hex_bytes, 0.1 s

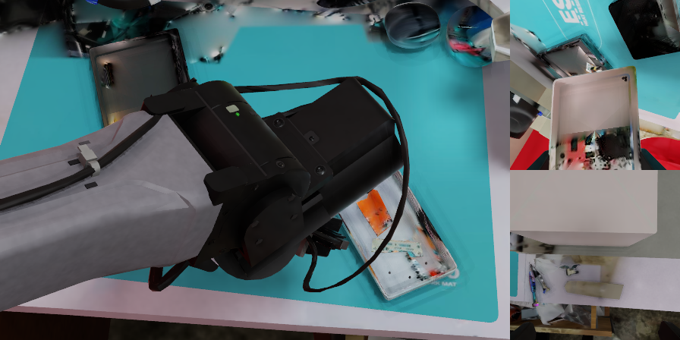R 365 387 257, 1 89 46, 100 2 -6, 92. L -132 582 310, -43 68 59, -42 43 -80, 60. Camera 703, -10 88 46, 99 11 0

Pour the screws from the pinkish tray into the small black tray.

80080080080080080000083280A7F78667B1850768
